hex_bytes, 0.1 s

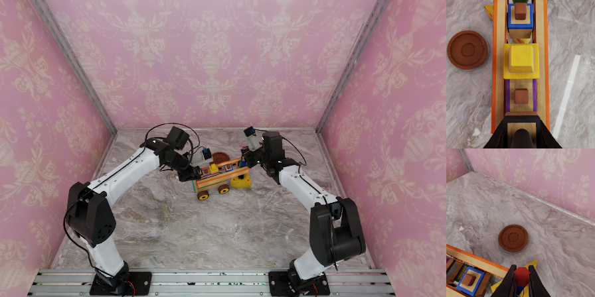R 80 675 554, -50 50 70, 81 0 58, 14. L -111 714 465, 47 87 16, 32 0 -95, 31. Camera 872, -1 77 64, 100 1 0

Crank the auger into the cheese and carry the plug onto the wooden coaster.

7E38117D8800800800FFF800800800800800800BB1
